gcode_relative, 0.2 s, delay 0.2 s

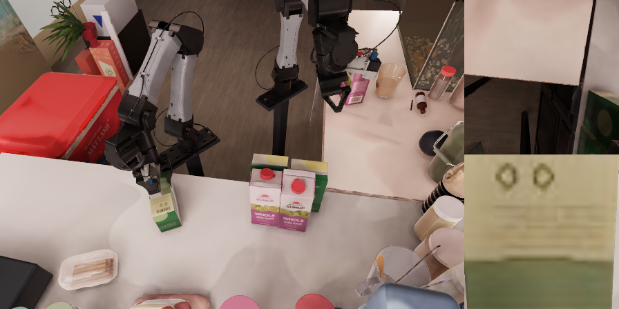R 122 -384 68, 30 -11 -95, -34 -94 0, 54. L 311 101 242, 29 11 -95, 73 -67 15, 92. Camera 667 -466 781, -54 34 -77, 61 79 -8

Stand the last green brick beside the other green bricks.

T1 G91 G1 X-1.3 Y8.2 Z-2.4 A2.3 B0.3 C-1.1 S12.9
T2 G91 G1 X-7.7 Y15.0 Z3.2 A0.6 B-0.5 C0.6 S92.0
